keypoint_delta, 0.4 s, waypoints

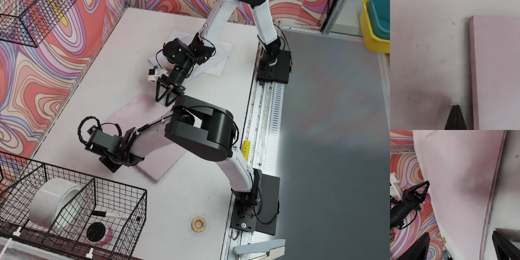R -124 767 580, -52 51 -69, 33 86 39, 77. L -280 785 367, -45 82 36, 62 -1 78, 0. Camera 810, 0 86 51, 100 0 0

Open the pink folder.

R497508502503506501499497500 L508515505504504496504504496
